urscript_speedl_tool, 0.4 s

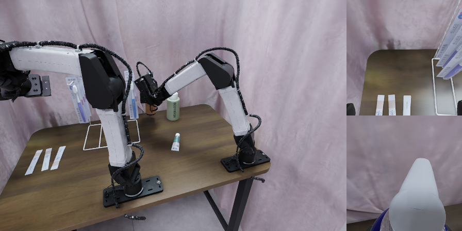R -121 403 911, -14 32 94, 99 2 14, 56. L -490 258 613, -27 56 78, 95 2 31, 94. Camera 559, 0 50 86, 100 0 0

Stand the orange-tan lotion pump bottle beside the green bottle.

speedl(in_tool([-0.037, 0.008, 0.007, -0.01, -0.12, -0.14]), a=5) # right
rq_move(215) # right
speedl(in_tool([0.000, 0.000, 0.000, 0.00, 0.00, 0.00]), a=5) # left
rq_move(0) # left
